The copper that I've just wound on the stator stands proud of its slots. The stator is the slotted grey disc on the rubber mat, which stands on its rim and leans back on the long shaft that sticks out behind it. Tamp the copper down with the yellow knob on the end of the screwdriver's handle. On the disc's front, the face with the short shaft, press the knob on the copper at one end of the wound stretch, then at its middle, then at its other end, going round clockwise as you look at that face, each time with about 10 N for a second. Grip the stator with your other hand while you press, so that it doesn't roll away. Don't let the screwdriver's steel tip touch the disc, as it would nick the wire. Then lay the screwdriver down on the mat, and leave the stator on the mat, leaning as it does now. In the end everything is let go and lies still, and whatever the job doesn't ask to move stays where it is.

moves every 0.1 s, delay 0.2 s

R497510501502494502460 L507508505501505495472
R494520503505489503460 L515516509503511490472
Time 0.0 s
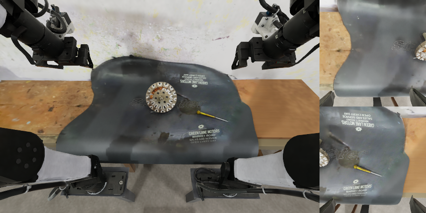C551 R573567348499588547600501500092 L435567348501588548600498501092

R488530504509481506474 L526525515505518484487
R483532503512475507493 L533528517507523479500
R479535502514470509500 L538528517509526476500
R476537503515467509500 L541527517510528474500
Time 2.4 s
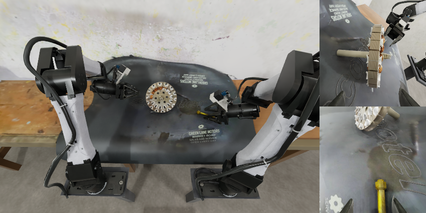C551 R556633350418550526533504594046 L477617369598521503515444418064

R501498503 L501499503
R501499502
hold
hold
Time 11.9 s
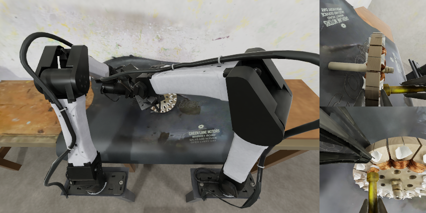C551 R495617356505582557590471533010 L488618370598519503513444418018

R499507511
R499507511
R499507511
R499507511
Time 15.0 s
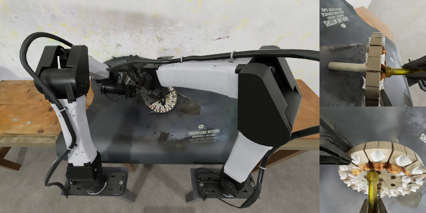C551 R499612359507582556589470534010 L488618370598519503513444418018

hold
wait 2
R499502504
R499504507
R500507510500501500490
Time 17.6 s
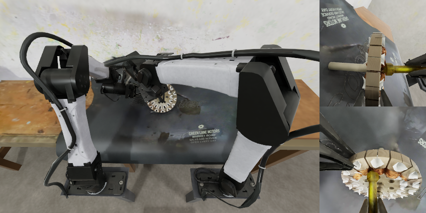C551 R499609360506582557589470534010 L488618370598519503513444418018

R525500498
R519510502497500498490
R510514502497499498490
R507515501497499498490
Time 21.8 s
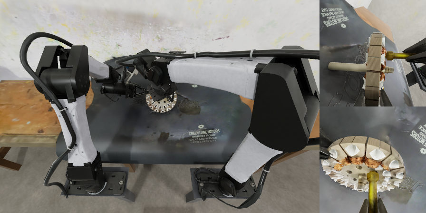C551 R507609359508583555589470534010 L488618371598519503513445418024

R537495481507486512490 L500504495
R543501485506477514490 L500504495
R543506488505472515490 L500504495
R538513489504466514490 L496503494
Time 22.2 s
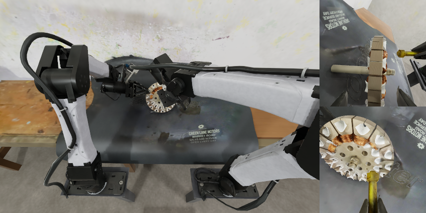C551 R517608353497580560590477536010 L488617372598519503513446417059

R531518488503462515490 L492502494
R524518490505458517490 L486499497
R519516491507456519490 L480495504505499501500
R515515493510455521490 L475490508509495506500
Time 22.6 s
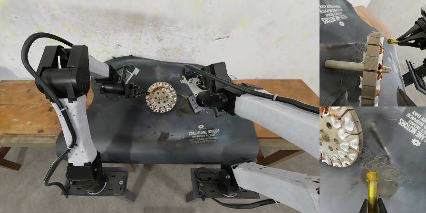C551 R539614352475576560585488551010 L487618369598519501513439422059

R513516495513455522490 L473488508509491511500
R511515498516456523490 L474482502503489515500
R514508508522459524490 L476475498497487515500
R514502519528468518490 L481478499495488514500
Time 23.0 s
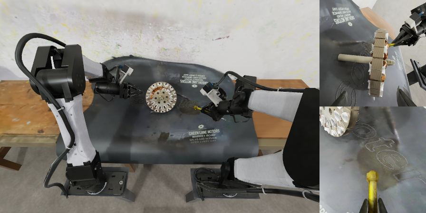C551 R552628349443571542566510574010 L480617371597523508520444419059

R514504522530477512490 L484485498493488512500
R508503518526486506490 L489492498494492509500
R506504516519492503490 L492496498496495506500
R503500513514496502490 L495497499498497504500
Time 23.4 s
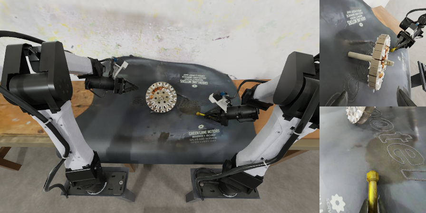C551 R557637349420554527540514590010 L475610371592534518535446424059

R502501511509498501490 L496496499500498504500
R502500510506499500490 L496496499501498503500
R502500509504499500490 L496495499502498503500
R502500508503499500490 L497495499502499502500
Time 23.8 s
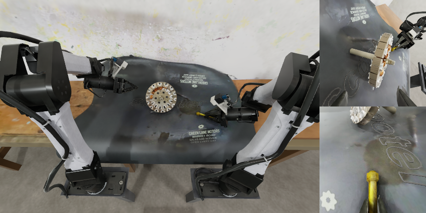C551 R557638350417548529536505593010 L474611371591537519538444427059

R502500508 L498496500
R503500508
R503500508
R503500507
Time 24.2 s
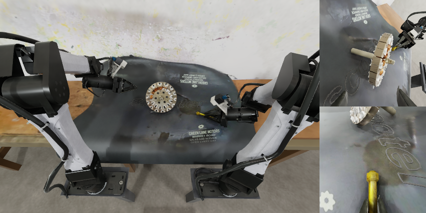C551 R557638351417547530536504593010 L473609370590538520540445427059

R502499505
R501500503
hold
hold
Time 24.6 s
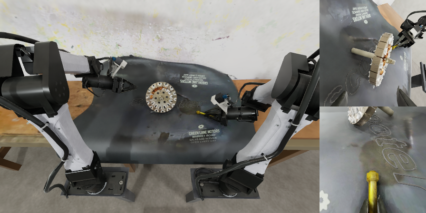C551 R558638352417547530535503593010 L473610370590539520540445427059

hold
R501499500500500500514
R501499500500500500513
R500498500500500500529
R498496499500500501519
R500488498500501501519
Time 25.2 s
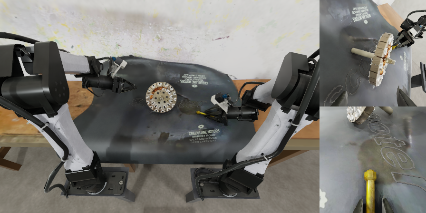C551 R558638353417548530535502594022 L473610370590539520540445427059

R502481497500501502510
R504465497501500501505
R508452499503500500500
R511447501506501499500
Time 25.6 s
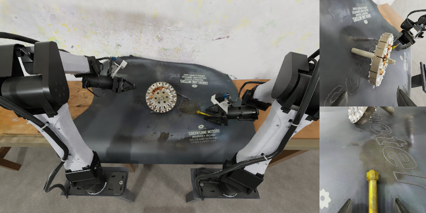C551 R558638352417548529535504594050 L473610370590539520540445427059

R510451501506501499500
R506468500505501499500
R503481500505500499500
R501489498
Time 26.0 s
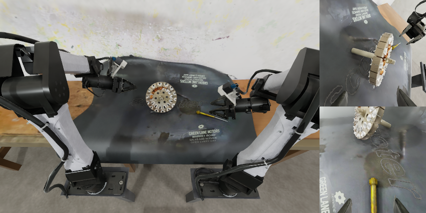C551 R561623352417548528535505594050 L473609370590539520540445426059

R500490498
R500490499
R500490499
R500491499
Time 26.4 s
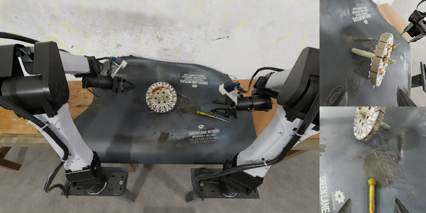C551 R561622352417548528534503594050 L473609370590539520540446426059

R500493500
R500496500
R499497501
R499498501
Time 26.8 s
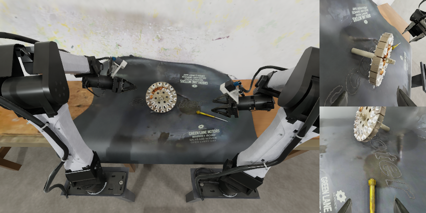C551 R561620351418548529534502594050 L473609370590539520540446426059

R499498501
hold
hold
hold
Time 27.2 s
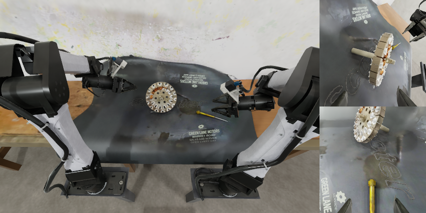C551 R561619351417548530535502594050 L473609370590539520540446426059

hold
hold
hold
hold
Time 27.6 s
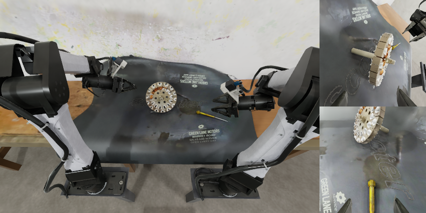C551 R561619352417547530535501594050 L473609370590538520540446426059

hold
hold
hold
hold
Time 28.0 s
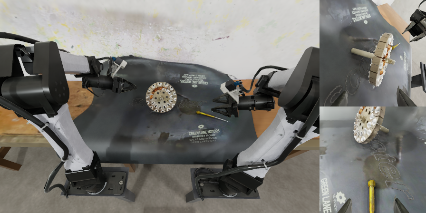C551 R561619352417547530535501594050 L473609370590538520540445426059

hold
hold
hold
hold
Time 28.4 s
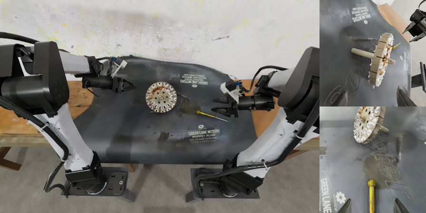C551 R561619352417547530535501594050 L473609370590538520540445426059

done
